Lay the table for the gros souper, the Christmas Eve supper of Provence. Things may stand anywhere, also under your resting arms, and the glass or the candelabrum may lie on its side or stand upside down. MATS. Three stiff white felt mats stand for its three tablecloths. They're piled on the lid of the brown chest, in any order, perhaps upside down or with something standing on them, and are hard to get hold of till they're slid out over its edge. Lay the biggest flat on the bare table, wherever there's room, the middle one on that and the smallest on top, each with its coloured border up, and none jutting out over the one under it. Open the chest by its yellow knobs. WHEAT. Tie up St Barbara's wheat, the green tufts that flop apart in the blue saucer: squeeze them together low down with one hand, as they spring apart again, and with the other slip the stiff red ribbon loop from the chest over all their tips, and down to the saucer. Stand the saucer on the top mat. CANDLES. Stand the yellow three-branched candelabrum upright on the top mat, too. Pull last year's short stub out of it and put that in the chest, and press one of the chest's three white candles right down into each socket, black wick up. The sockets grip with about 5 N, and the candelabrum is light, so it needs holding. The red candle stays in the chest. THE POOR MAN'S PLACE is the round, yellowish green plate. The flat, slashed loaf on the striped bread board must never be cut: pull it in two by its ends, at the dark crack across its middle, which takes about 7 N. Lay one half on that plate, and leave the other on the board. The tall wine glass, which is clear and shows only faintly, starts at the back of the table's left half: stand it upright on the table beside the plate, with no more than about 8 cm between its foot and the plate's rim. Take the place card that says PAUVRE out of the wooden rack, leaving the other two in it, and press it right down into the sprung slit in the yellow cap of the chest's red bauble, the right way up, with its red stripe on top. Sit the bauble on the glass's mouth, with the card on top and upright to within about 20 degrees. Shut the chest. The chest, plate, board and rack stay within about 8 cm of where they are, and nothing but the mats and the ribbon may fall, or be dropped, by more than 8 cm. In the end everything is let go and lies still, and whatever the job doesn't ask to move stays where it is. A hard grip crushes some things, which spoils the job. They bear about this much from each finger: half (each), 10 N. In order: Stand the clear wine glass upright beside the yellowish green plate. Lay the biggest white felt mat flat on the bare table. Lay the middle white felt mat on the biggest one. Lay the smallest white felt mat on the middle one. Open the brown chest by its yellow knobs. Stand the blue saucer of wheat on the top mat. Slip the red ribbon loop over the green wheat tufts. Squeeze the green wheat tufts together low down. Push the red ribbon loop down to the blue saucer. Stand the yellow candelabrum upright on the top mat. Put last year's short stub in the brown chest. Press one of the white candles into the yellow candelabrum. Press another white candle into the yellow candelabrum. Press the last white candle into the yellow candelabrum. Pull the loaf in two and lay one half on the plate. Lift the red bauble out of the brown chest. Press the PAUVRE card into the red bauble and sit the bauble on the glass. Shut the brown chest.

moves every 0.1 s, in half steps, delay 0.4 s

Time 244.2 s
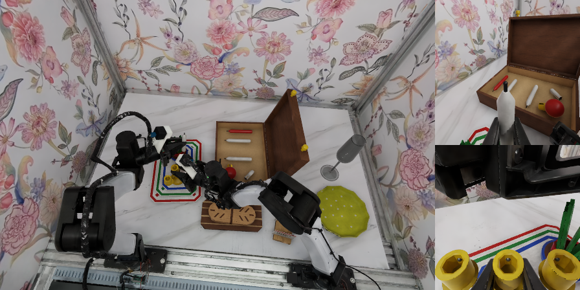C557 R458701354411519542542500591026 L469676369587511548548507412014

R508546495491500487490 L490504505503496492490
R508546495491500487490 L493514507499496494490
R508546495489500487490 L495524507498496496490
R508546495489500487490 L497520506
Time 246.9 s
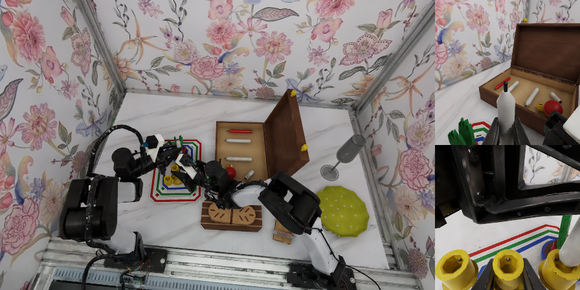C557 R458701354411519542542500591026 L465680365584501554554500416014

R508546495489500487490
R508546495491500487490
R508546495491500487490
R508546495491500487490
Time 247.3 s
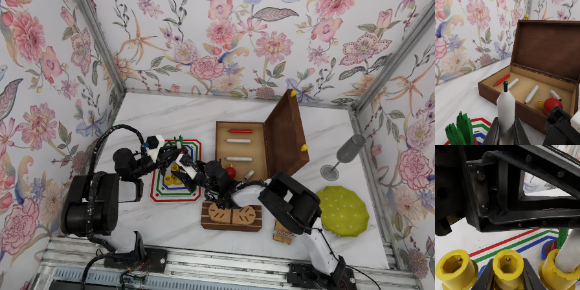C557 R458701354411519542542500591026 L465683366584502555555497416014

R508546495491500487490
R508546495489500487490
R508546495489500487490
R508546495491500487490
R508546495491500487490 L500508498
R508546495491500487490 L500514498
R510546495489500487490 L500520496
R508546495489500487490 L500522496500500500490
R508546495491500487490 L500526496
R508546495491500487490 L500526496494500499490
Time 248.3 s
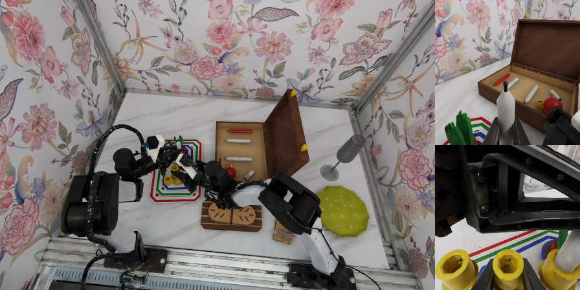C557 R458701354411519542542500591026 L465683366584503554555496416014

R508546495491500487490 L500530496490500499490
R508546495491500487490 L500534496488500499490
R508546495491500487490 L500536496488500499490
R508546495491500487490 L499528494490500499490
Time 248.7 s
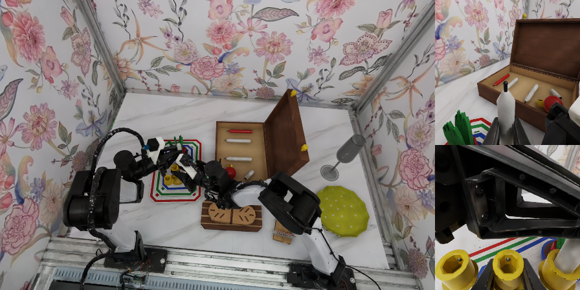C557 R458701354411519542543500590026 L465684365584501554554499416014

R508546495491500487490 L500528496488500499490
R508546495491500487490 L500528496486498499490
R508546495491500487490 L500528496486498499490
R508546495491500487490 L500528496486498499490
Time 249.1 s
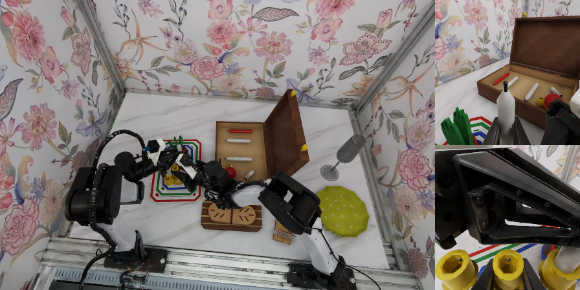C557 R458701354411519542543500590026 L465686365585501553553500415014

R508546495491500487490 L500528496486498499490
R508546495491500487490 L500528496486500499490
R508546495491500487490 L500528496486500499490
R510546495491500487490 L500528496486500499490
R510546497491500487490 L500528496486500499490
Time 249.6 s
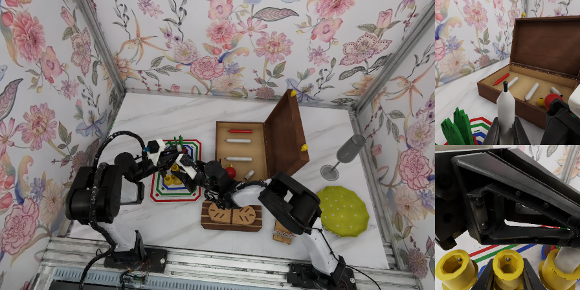C557 R458701354411519542543500590026 L465686365585500553553501415014

R508546495491500487490 L500528498486500499490
R508546495489500487490 L500528496484500499490
R508546495489500487490 L500528498484500499490
R508546495491500487490 L500528498484498499490
R508546495491500487490 L500520498490500499490
R508546495491500487490 L500512498494500499490
R508546495491500487490 L500508498496500500490
R508546495491500487490 L500502500498502500490
R508546495491500487490 L500502500498502500514
R508546495491500487490 L500502500498500500506
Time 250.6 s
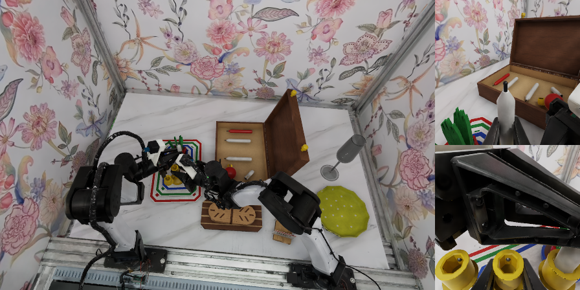C557 R458701354411519542543500590026 L465686365585500553553502415014

R508546495491500487490
R508546495491500487490
R508546495489500487490 L500494500
R508546495491500487490 L500494500
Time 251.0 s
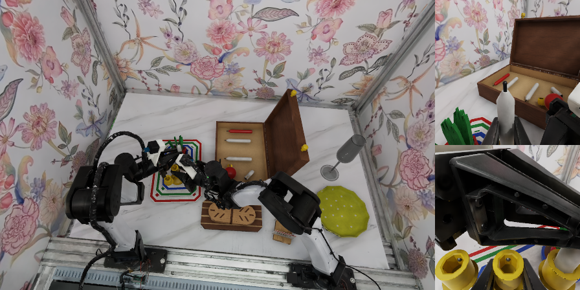C557 R458701354411519542543500590026 L465686365585500553553501415019

R508546495491500487490 L500494500
R508546495491500487490 L498494496504504500510
R508546495489500487490 L497494490502506500510
R508546495489500487490 L482494480500506500506
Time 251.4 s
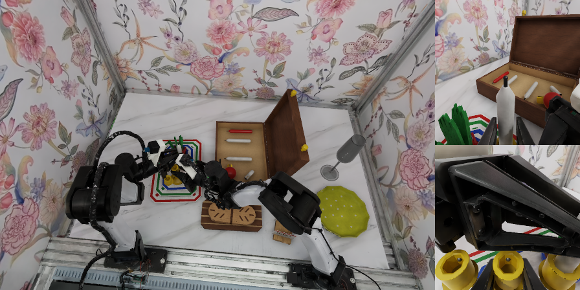C557 R458701354411519542543500590026 L465687365585501553553499415020

R508546495491500487490 L471492465498508500500
R508546495491500487490 L459476464496508498500
R508546495491500487490 L457458468496510498500
R508546495491500487490 L474430496498512500500
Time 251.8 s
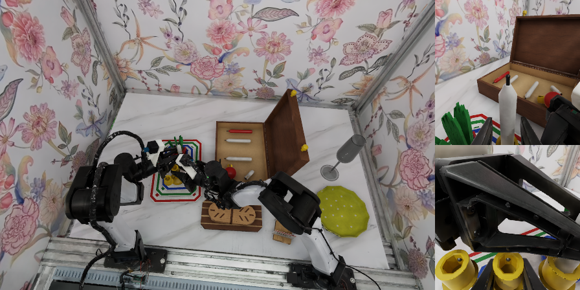C557 R458701354411519542543500590026 L464687364584501554554499416028

R508546495489500487490 L488412521498514500500
R510546497489500487490 L511402551505516506500
R508546495491500487490 L524408564505516510500
R508546495491500487490 L546446564503518516500
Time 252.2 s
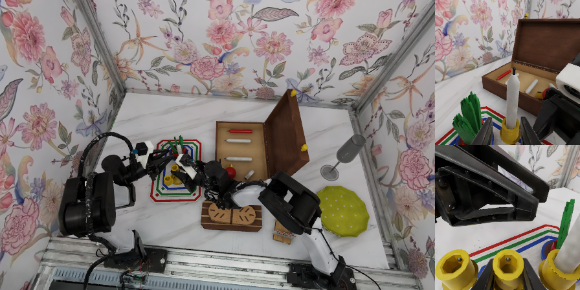C557 R458701354411519542543500590026 L456684361584502555555498416028

R507546493491500487490 L564478558502518520500
R508546495489500487490 L561510551498514518500
R508546495489500487490 L561534549492512521500
R508546495491500487490 L561538549492514525500
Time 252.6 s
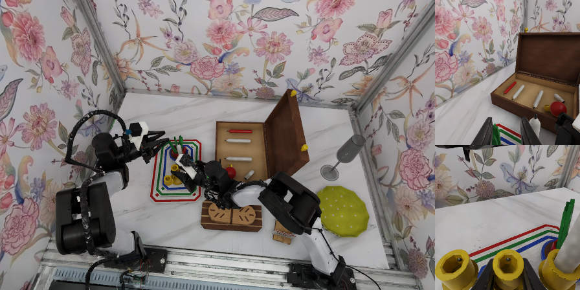C557 R458701354411519542543500590026 L455667370587501550550507414028

R508546495491500487490 L556530541496512524500
R508546495491500487490 L556530537494514527500
R508546495491500487490 L555534533491514529500
R508546495491500487490 L560532537489516535500
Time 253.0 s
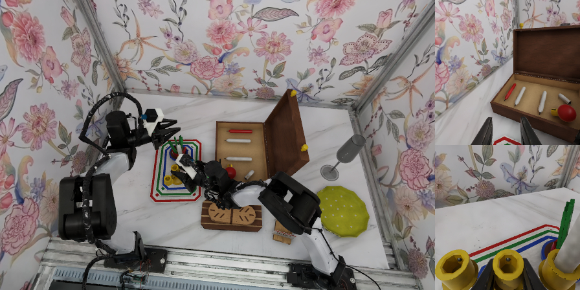C557 R458701354411519542543500590026 L465666379590510542541512410028

R508546495489500487490 L559534533488518539500
R508546495489500487490 L561544527486518543500
R508546495489500487490 L560556523482518546500
R508546495491500487490 L561570512480516544500
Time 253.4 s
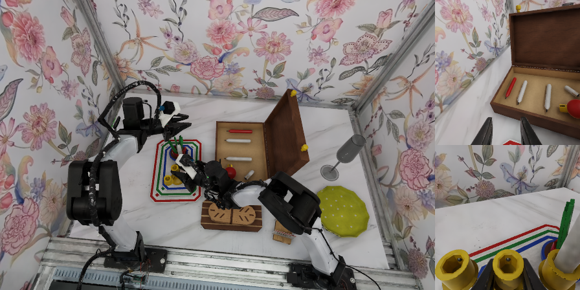C557 R458701354411519542543500590026 L473670386591520537534516407028

R508546495491500487490 L561578504482514544500
R508546495491500487490 L550568497483512536500
R508546495491500487490 L550566495487512531500
R510546495489500487490 L550564497489510529500
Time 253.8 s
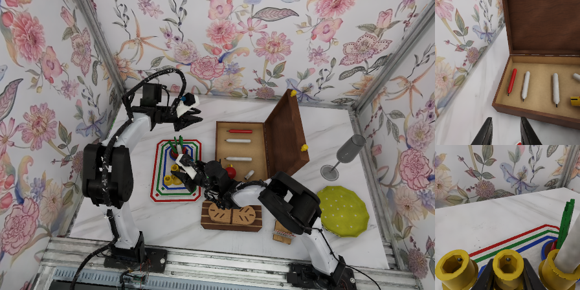C557 R458701354411519542543500590026 L484675396587542528521520404028

R508546495489500487490 L554566497488510527500
R508546495491500487490 L562566496490512523500
R508546495491500487490 L562562496492512519500
R508546495491500487490 L558554495491510515500
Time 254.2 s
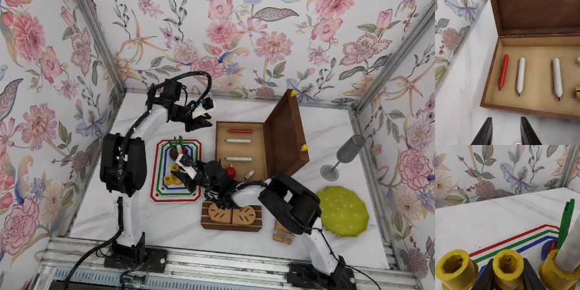C557 R458701354411519542543500590026 L492685397580557520513516402028

R508546495489500487490 L548538496493508511500
R508546495489500487490 L538530495495508509500
R508546495491500487490 L532524493495506509500
R508546495491500487490 L527522491495506509500
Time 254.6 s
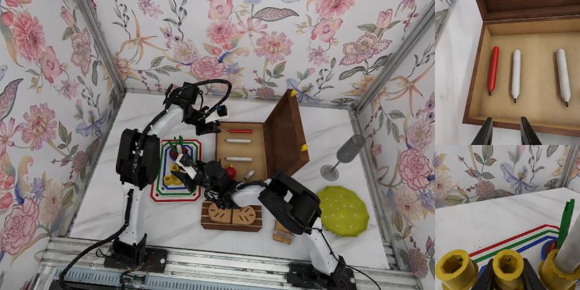C557 R458701354411519542543500590026 L501698398572569512504513401028

R508546495491500487490 L527520489495504507500
R508546495489500487490 L525516490494504505500
R508546495489500487490 L523514490494504505500
R508546495491500487490 L523512492494504505500
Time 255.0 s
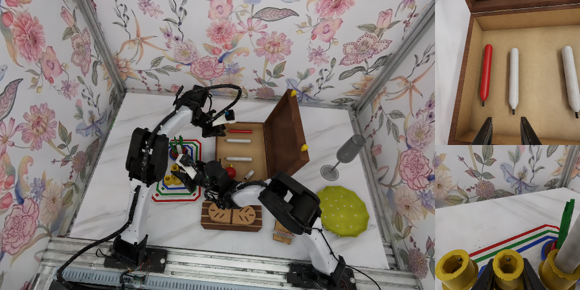C557 R458701354411519542543500590026 L506704398568573509501511401028

R508546495491500487490 L523512492494504505500
R508546495491500487490 L523512490494504503500
R508546495491500487490 L519508488494504503500
R508546495489500487490 L515502489
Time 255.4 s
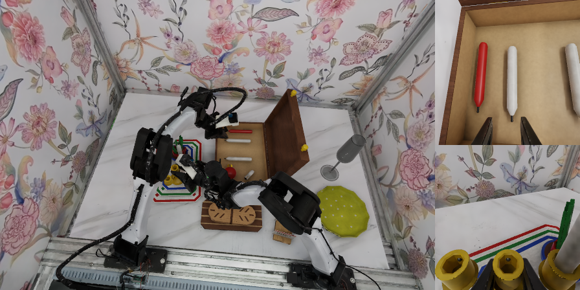C557 R458701354411519542543500590026 L508708398565575508499510401028

R508546495489500487490 L513498491
R508546495489500487490 L515496491
R508546495491500487490 L515496491
R508546495491500487490 L515498489
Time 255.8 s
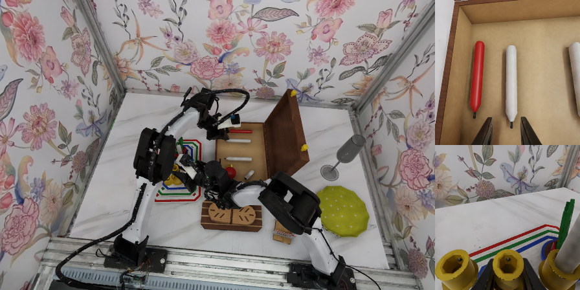C557 R458701354411519542543500590026 L510710398564577506499509400028

R508546495491500487490 L513498491
R508546495491500487490 L507498491
R508546495489500487490 L504498496
R508546495489500487490
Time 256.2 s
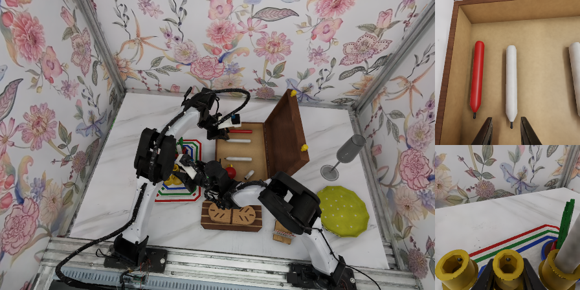C557 R458701354411519542543500590026 L510710398563577506498509400029

R508546495491500487490
R508546495491500487490
R508546495491500487490 L512508499
R508546495489500487490 L522518498
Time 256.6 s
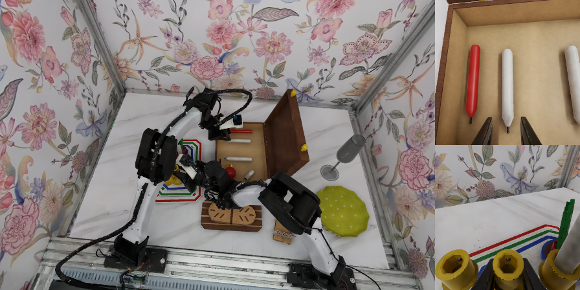C557 R458701354411519542543500590026 L511710397563578505497508400029

R508546495489500487490 L530528497500502496500
R508546495491500487490 L534530499
R508546495491500487490 L530526503
R508546495491500487490 L522520504
R510546495489500487490 L519514506
R510546495489500487490 L517510508
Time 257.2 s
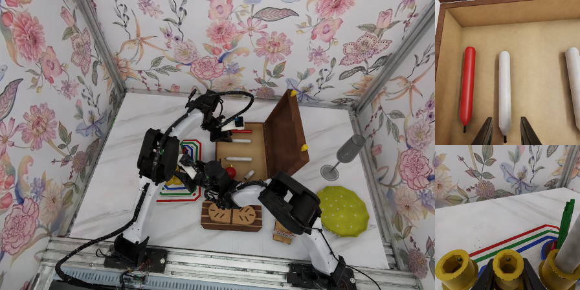C557 R458701354411519542543500590026 L514713396563578503496507400029

R508546495491500487490 L517512507
R508546495491500487490 L519514506
R508546495491500487490 L517510507
R508546495489500487490 L513504509
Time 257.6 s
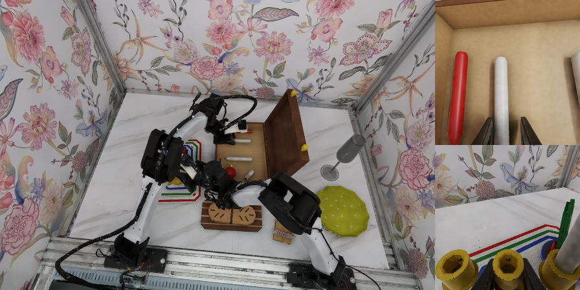C557 R458701354411519542543500590026 L517716396564577503495507400029

R508546495489500487490 L511502509
R508546495491500487490 L509504507
R508546495491500487490 L509502505
R508546495491500487490 L507504505
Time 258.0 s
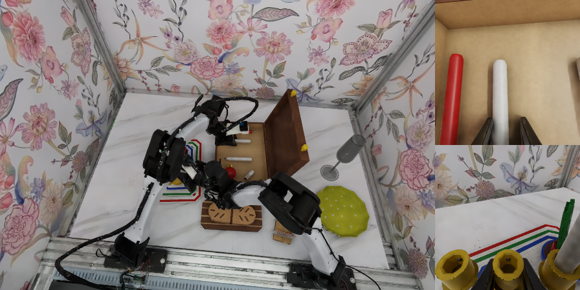C557 R458701354411519542543500590026 L518718396564577502495506400029

R508546495489500487490 L507504505
R508546495489500487490 L505504506
R508546495489500487490 L505502506
R508546495491500487490 L504504504
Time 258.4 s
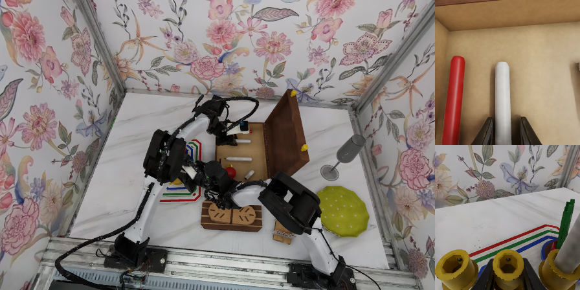C557 R458701354411519542543500590026 L519718396564577503496507400029

R508546495491500487490 L502504504
R508546495491500487490
R508546495491500487490
R508546495489500487490
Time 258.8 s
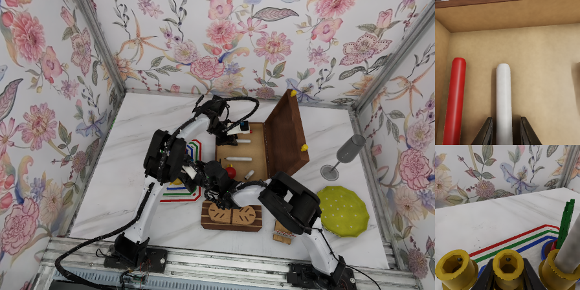C557 R458701354411519542543500590026 L519718396565576503496507400029

R508546495489500487490
R508546495489500487490
R508546495491500487490
R508546495491500487490
R508546495491500487490
R508546495491500487490
R508546495489500487490
R508546495489500487490
R508546495491500487490 L498502500500500502488
R508546495491500487490 L498502500500500502488
R508546495491500487490 L498502500500500502492
R508546495489500487490
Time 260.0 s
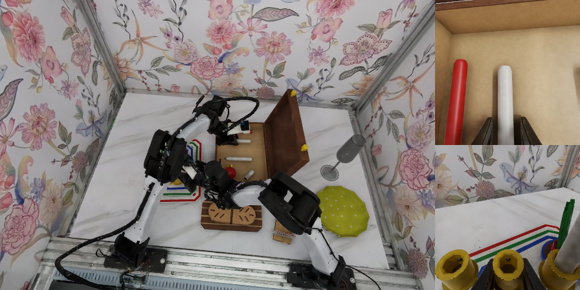C557 R458701354411519542543500590026 L520718397565576504496508400029

R508546495489500487490
R508546495491500487490
R508546495491500487490 L498502498500500500491
R508546495491500487490 L498502498500500500491
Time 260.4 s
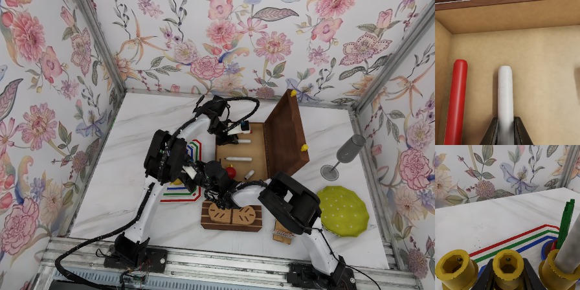C557 R458701354411519542543500590026 L520719397565576504496508400017

R508546495489500487490 L498502498500500500494
R508546495489500487490 L498502498500500500494
R508546495491500487490 L498502498500500500494
R508546495491500487490 L498502498
R508546495491500487490 L496500496498500502490
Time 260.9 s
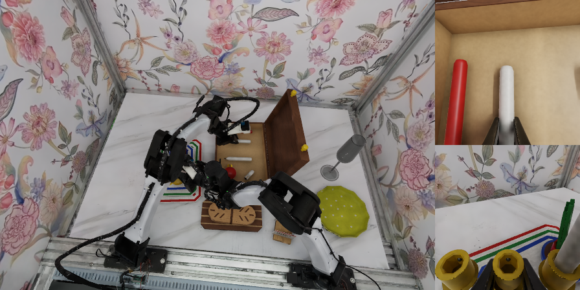C557 R458701354411519542543500590026 L520719397565576504496508400014

R508546495491500487490 L495490492
R508546495489500487490 L493480491494500503490
R510546495489500487490 L489456491492496503490
R510546495489500487490 L483432492492494505490
R508546495491500487490 L465408493490482503490
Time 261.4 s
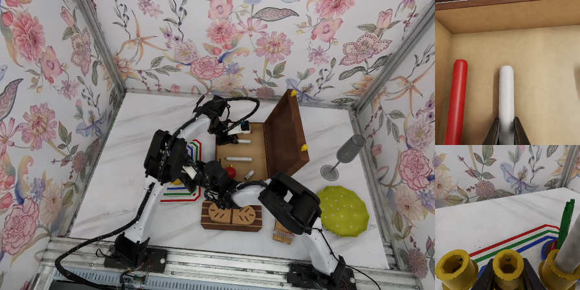C557 R458701354411519542543500590026 L520719397565576504496508400014

R508546495491500487490 L451384496490474499490
R508546495491500487490 L429366494488462497490
R508546495491500487490 L409352496488452495490
R508546495489500487490 L430376498493462495490
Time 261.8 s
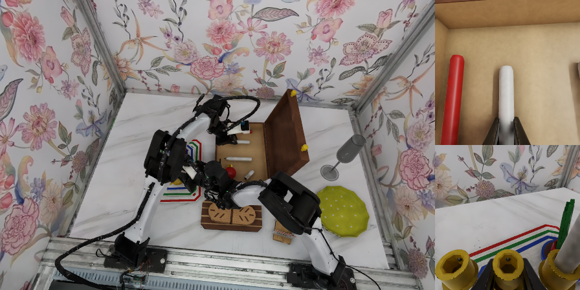C557 R458701354411519542543500590026 L518718395562579502497504400014

R508546495489500487490 L427390495491460495490
R508546495489500487490 L426400487488458495490
R508546495491500487490 L416402478481452494490
R508546495491500487490 L410390482483448492490
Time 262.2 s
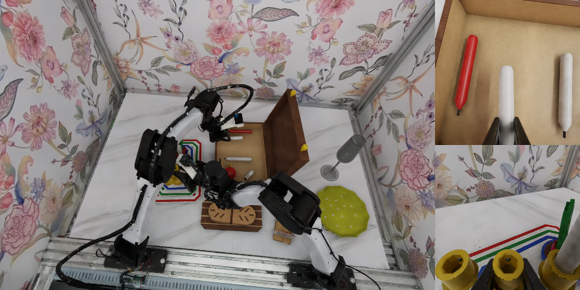C557 R458701354411519542543500590026 L509708394559581506514497401014

R508546495491500487490 L412386482485446489490
R508546495491500487490 L417394475485448487490
R508546495489500487490 L425406471483448488490
R508546495489500487490 L429414468483448486490
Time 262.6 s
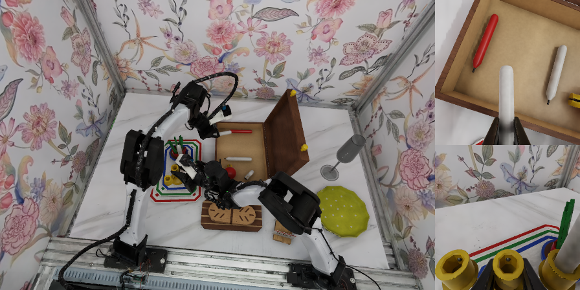C557 R458701354411519542543500590026 L499702393556582510531490405014

R508546495489500487490 L435420468481448486490
R508546495491500487490 L437424466480450484490
R508546495491500487490 L439428465480450482490
R508546495491500487490 L440434461480450482490
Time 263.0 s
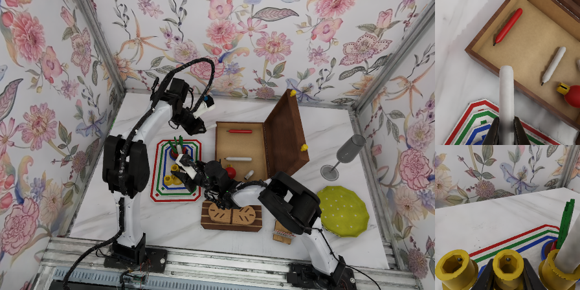C557 R458701354411519542543500590026 L483691391554583518556481420014

R508546495491500487490 L446436459480452480490
R508546495489500487490 L450438456480452478490
R508546495489500487490 L454440456478454478490
R508546495489500487490 L456442454478454476490
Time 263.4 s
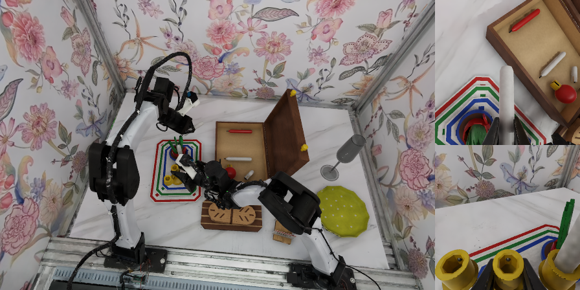C557 R458701354411519542543500590026 L473686388552583522573470439014

R508546495491500487490 L462444453476456474490
R508546495491500487490 L463448449475456472490
R508546495491500487490 L467448449473458470490
R508546495491500487490 L467450447473458470490
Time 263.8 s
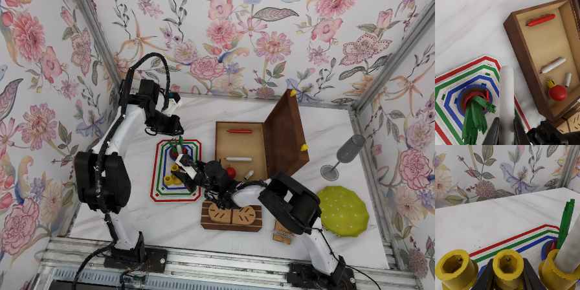C557 R458701354411519542543500590026 L464683384550583524583461460014

R508546495489500487490 L471450446473460470490
R508546495489500487490 L475452444471460471490
R508546495489500487490 L479452446469460471490
R508546495491500487490 L481454446469460471490
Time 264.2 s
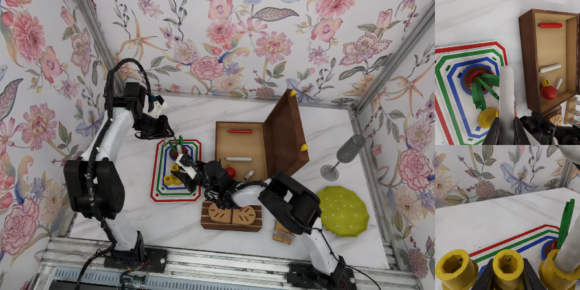C557 R458701354411519542543500590026 L455681378551583524586450489014

R508546495491500487490 L485454447467462471490
R508546495491500487490 L489454447467462471490
R508546495491500487490 L493456448467462469490
R508546495489500487490 L498454452467462469490
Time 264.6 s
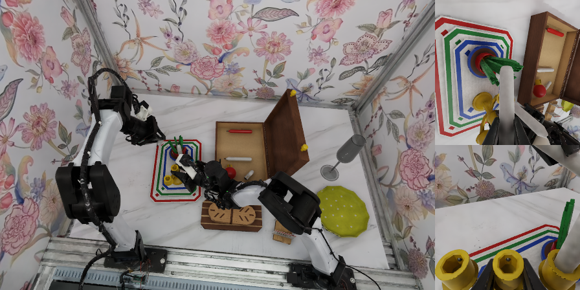C557 R458701354411519542543500590026 L448680373553582522581443515014

R508546495489500487490 L502454454465462471490
R508546495489500487490 L506456453463462471490
R508546495491500487490 L512456457463462471490
R508546495491500487490 L514458461463460471490
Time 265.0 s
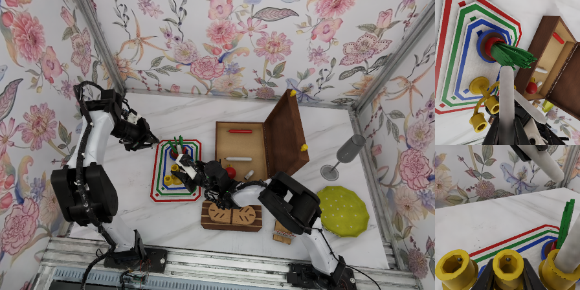C557 R458701354411519542543500590026 L444679368556580519571441540014

R508546495491500487490 L521460462461460471490
R508546495491500487490 L523462464459460472490
R508546495489500487490 L529466463457460472490
R508546495489500487490 L531468465455460472490
